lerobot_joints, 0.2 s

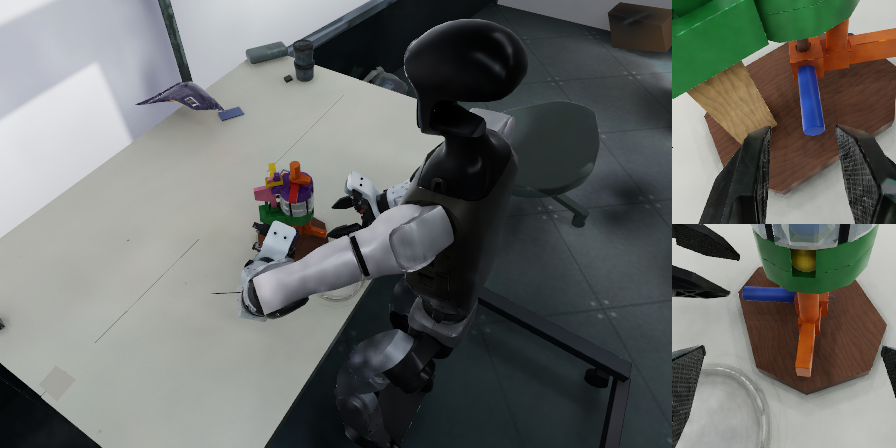R joints -2 -32 46 -39 39 31 -37, 221 -9 98, 77 43 -47, 42 -90 -12, 83. L joints -65 57 -116 27 -61 -46 -20, 284 85 71, 30 -82 -49, -95 -22 -22, 30. Camera -109 506 825, 34 -54 -77, -84 -53 0
{"right_j1.pos": -2.0, "right_j2.pos": -32.0, "right_j3.pos": 45.7, "right_j4.pos": -39.4, "right_j5.pos": 39.4, "right_j6.pos": 30.5, "right_j7.pos": -37.4, "right_grip.pos": 99, "left_j1.pos": -64.8, "left_j2.pos": 56.9, "left_j3.pos": -116.4, "left_j4.pos": 26.7, "left_j5.pos": -60.6, "left_j6.pos": -46.1, "left_j7.pos": -20.3, "left_grip.pos": 36}

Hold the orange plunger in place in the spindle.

{"right_j1.pos": 0.9, "right_j2.pos": -37.6, "right_j3.pos": 45.0, "right_j4.pos": -36.8, "right_j5.pos": 34.0, "right_j6.pos": 18.5, "right_j7.pos": -27.8, "right_grip.pos": 100, "left_j1.pos": -72.8, "left_j2.pos": 64.6, "left_j3.pos": -118.5, "left_j4.pos": 18.0, "left_j5.pos": -61.8, "left_j6.pos": -41.1, "left_j7.pos": -28.4, "left_grip.pos": 48}
